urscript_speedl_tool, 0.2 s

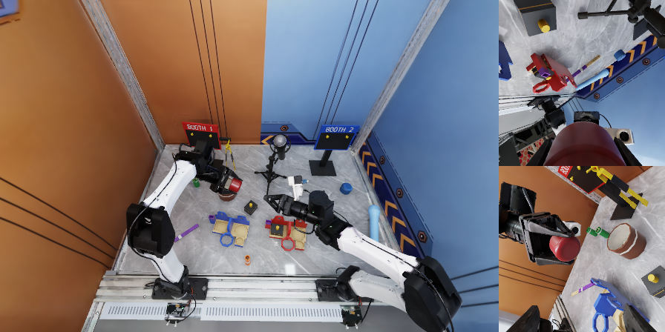R 77 672 382, -85 19 50, 41 83 37, 73. L -53 673 443, 80 60 -3, 41 -51 75, 52. Camera 892, 0 78 63, 100 1 0

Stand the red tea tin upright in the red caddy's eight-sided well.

speedl(in_tool([0.010, 0.012, 0.022, 0.37, 0.16, 0.08]), a=5) # right
rq_move(56) # right
speedl(in_tool([-0.071, 0.044, 0.068, -0.21, -0.30, -0.07]), a=5) # left
rq_move(226) # left
